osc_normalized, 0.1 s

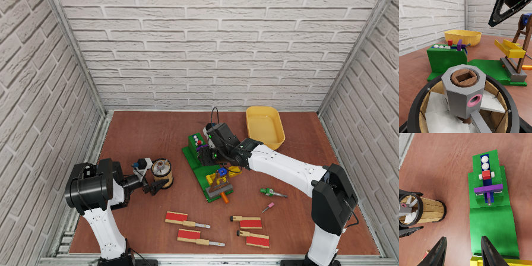R 357 47 168, 45 45 -77, 35 -88 -32, 44. L 339 222 80, 49 -86 -14, -87 -49 0, 89. Camera -131 70 901, 63 0 -77, 0 -100 0

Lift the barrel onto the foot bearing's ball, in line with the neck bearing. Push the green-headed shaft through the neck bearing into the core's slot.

[0.008, -0.075, -0.023, 0.020, 0.066, -0.083, 0.01, 0.002, 0.000, -0.005, -0.018, -0.010, 0.001, -0.91]
